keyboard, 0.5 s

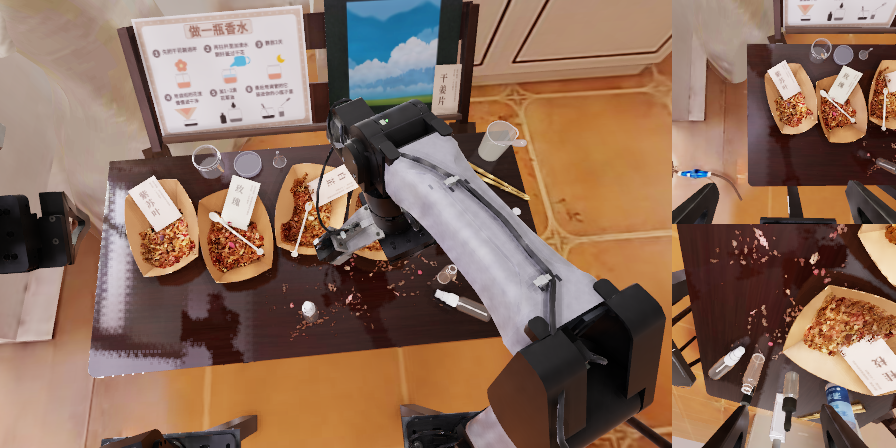R 97 574 198, 23 97 -3, -34 12 93, 54. L -316 403 152, -4 89 46, 100 -1 9, 92. Camera 701, 0 93 36, 100 0 0

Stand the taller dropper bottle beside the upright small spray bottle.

R> d101 f4 w42 i4 e21 j17 x1
